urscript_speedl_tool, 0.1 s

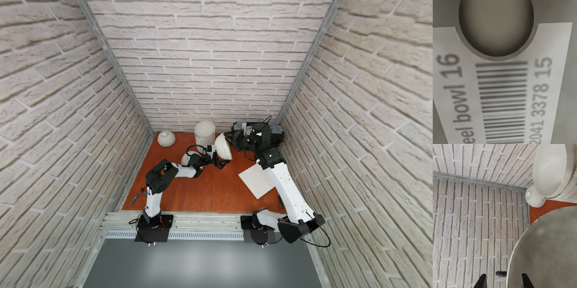R 57 454 431, -74 26 62, 34 94 2, 27. L 71 606 425, 93 -35 11, 11 -4 -99, 93. Camera 877, 1 77 64, 100 -1 0

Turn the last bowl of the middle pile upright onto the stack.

speedl(in_tool([-0.037, 0.007, 0.038, -0.01, -0.03, 0.00]), a=5) # right
rq_move(178) # right
speedl(in_tool([0.000, 0.000, 0.000, 0.00, 0.00, 0.00]), a=5) # left
rq_move(1) # left
